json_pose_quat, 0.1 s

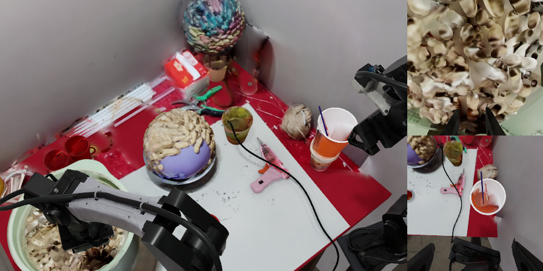R 162 -171 301, 47 15 -87, 30 -95 0, 91. L 205 413 108, 1 2 -100, -2 -100 -2, 28. Camera -227 327 1138, 49 -19 -85, -36 -93 0
{"right": {"position": [0.162, -0.171, 0.301], "rotation": [0.037, -0.956, -0.147, -0.250], "gripper": 0.091}, "left": {"position": [0.205, 0.413, 0.108], "rotation": [0.008, -1.000, 0.009, -0.007], "gripper": 0.028}}

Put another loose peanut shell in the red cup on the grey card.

{"right": {"rotation": [0.038, -0.956, -0.147, -0.250], "gripper": 0.092}, "left": {"position": [0.204, 0.412, 0.099], "rotation": [-0.001, -1.000, 0.004, 0.006], "gripper": 0.029}}
